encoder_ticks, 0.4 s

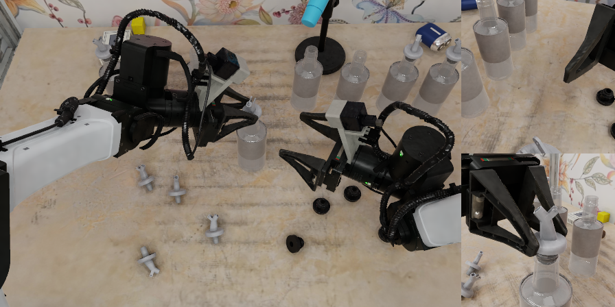R joints 16 107 34 73 -47 0, 367 -70 146, 46 89 0, 89 -46 0, 74. L joints -21 108 71 2 48 26, 408 8 159, 24 -89 -38, -96 -27 2, 31. Camera -8 0 705, 52 5 -85, 3 -100 -4
2229,3270,2440,2878,1518,2047,74,1807,3279,2858,2073,2592,2341,31

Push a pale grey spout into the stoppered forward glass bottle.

2246,3308,2473,2745,1551,1954,70,1805,3277,2859,2061,2588,2346,56
